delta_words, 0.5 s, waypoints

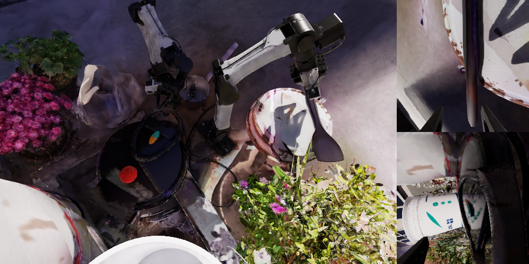R -137 712 454, -41 24 -88, 12 97 21, 86. L 391 582 494, 55 84 3, -84 55 5, 47. Camera 943, 0 89 45, 100 0 0

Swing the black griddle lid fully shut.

R right 8 down 46 away 31 tipaway 1 cw 3 tipleft 7 close 1 L left 1 down 5 away 41 tipaway 3 ccw 5 tipleft 3 close 1
